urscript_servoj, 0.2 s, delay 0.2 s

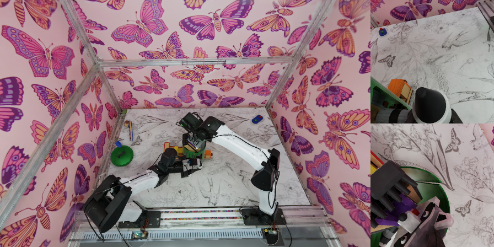R joints 52 115 119 -73 25 -2, 339 6 221, 53 0 -85, 64 -66 40, 0. L joints -36 80 28 24 39 33, 218 9 124, 17 -92 -35, -97 -9 -23, 31. Camera -105 73 888, 62 0 -78, -2 -100 -1
servoj([0.9063, 2.0088, 2.0818, -1.2731, 0.4377, -0.0374]) # right
rq_move(255) # right
servoj([-0.6351, 1.3878, 0.4812, 0.4209, 0.6864, 0.5741]) # left
rq_move(171) # left

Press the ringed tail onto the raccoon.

servoj([0.9026, 2.0469, 2.0626, -1.3048, 0.4005, -0.0467]) # right
servoj([-0.6064, 1.4049, 0.4979, 0.4502, 0.6820, 0.5759]) # left
rq_move(255) # left
